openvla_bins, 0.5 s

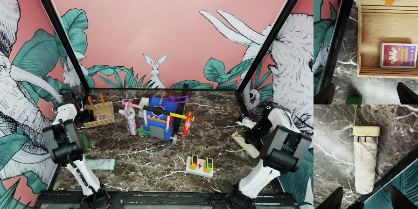R 517 186 881, 0 64 77, 82 -43 37, 71. L -429 95 951, -11 34 94, 95 -23 19, 94. Camera 888, 1 -63 -77

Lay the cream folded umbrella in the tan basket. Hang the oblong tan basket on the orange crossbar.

128 128 128 128 128 128 193 119 134 123 138 127 130 255
